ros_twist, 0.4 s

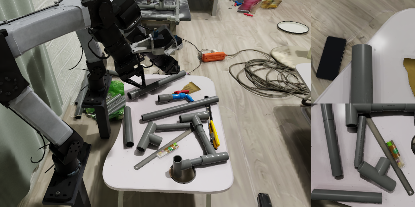R 206 -32 231, 44 10 -89, 23 -97 1, 66. L 308 299 63, 51 42 -75, 63 -77 -1, 58. Camera 275 -654 653, -3 77 -64, 100 4 0

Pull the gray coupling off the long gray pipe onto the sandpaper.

right_twist: {linear: {x: 0.000, y: 0.000, z: 0.000}, angular: {x: 0.00, y: 0.00, z: 0.00}}
right_gripper: {position: 0.066}
left_twist: {linear: {x: 0.006, y: 0.004, z: -0.075}, angular: {x: 0.00, y: 0.00, z: 0.01}}
left_gripper: {position: 0.058}
